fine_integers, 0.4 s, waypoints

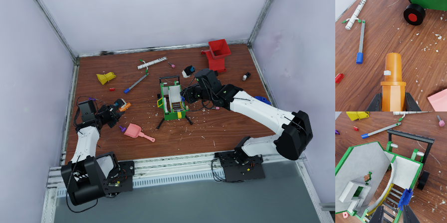R 277 -60 193, 54 51 -67, 48 -84 -25, 21. L 261 256 104, 62 -51 -59, -76 -56 -32, 24. Camera -199 45 936, 46 -2 -89, -9 -100 -2
27696,-6024,19348,-24860,-5181,-9535,2062,26126,25563,10404,23068,-14015,13486,2444

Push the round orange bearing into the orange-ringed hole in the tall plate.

29987,-5758,16239,-29689,-939,-8284,2540,28393,14885,12326,17849,-20197,13671,0
